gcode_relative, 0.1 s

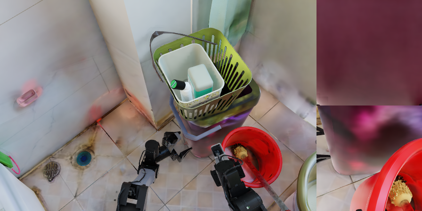R 258 -238 300, 75 -20 -63, -3 -96 27, 19. L 454 -150 88, 25 -95 -20, -97 -26 0, 92. Camera -1 -17 1306, 49 -5 -87, -29 -95 -10

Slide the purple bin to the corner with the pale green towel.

T1 G91 G1 X0.3 Y-0.6 Z2.6 A-0.7 B-0.1 C0.0 S0.0
T2 G91 G1 X3.6 Y-3.7 Z0.9 A-0.3 B-0.1 C0.4 S92.0
